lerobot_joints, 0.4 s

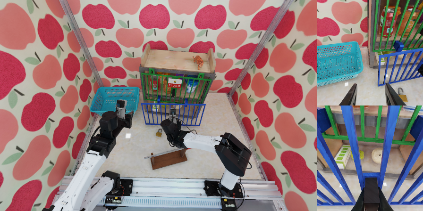R joints 56 104 61 11 51 23, 381 -25 141, 93 -7 -35, -5 -100 6, 17. L joints -13 50 48 -17 1 -1, 318 230 284, 91 -22 -34, -24 -97 0, 41. Camera -94 55 867, 62 1 -78, 2 -100 0
{"right_j1.pos": 55.8, "right_j2.pos": 104.2, "right_j3.pos": 60.7, "right_j4.pos": 10.7, "right_j5.pos": 51.4, "right_j6.pos": 23.3, "right_grip.pos": 18, "left_j1.pos": -13.2, "left_j2.pos": 49.7, "left_j3.pos": 47.5, "left_j4.pos": -17.1, "left_j5.pos": 0.6, "left_j6.pos": -0.7, "left_grip.pos": 44}

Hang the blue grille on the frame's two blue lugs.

{"right_j1.pos": 55.7, "right_j2.pos": 110.9, "right_j3.pos": 63.0, "right_j4.pos": 22.0, "right_j5.pos": 55.1, "right_j6.pos": 22.9, "right_grip.pos": 0, "left_j1.pos": -13.2, "left_j2.pos": 49.7, "left_j3.pos": 47.5, "left_j4.pos": -17.1, "left_j5.pos": 0.6, "left_j6.pos": -0.7, "left_grip.pos": 45}
